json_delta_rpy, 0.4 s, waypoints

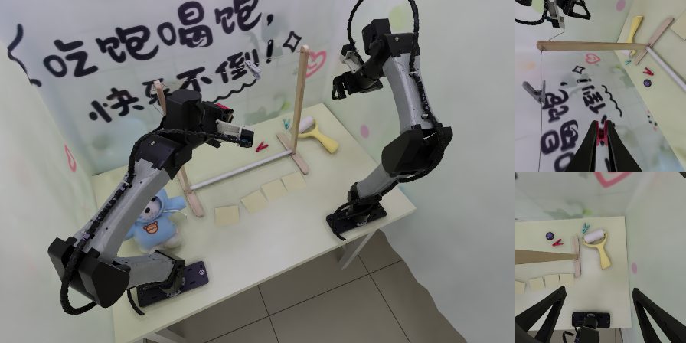R 277 -357 302, 47 0 -88, 0 -100 0, 93. L 249 31 361, 59 -72 -35, -24 26 -94, 15. Camera -295 157 878, 55 -20 -81, -35 -94 0

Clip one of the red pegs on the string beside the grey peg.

{"right": {"position": {"x": -0.1, "y": 0.1, "z": 0.1}}, "left": {"position": {"x": -13.9, "y": -5.4, "z": 85.3}, "rotation": {"roll": -14.6, "pitch": -13.2, "yaw": -7.2}, "grip": 0.11}}
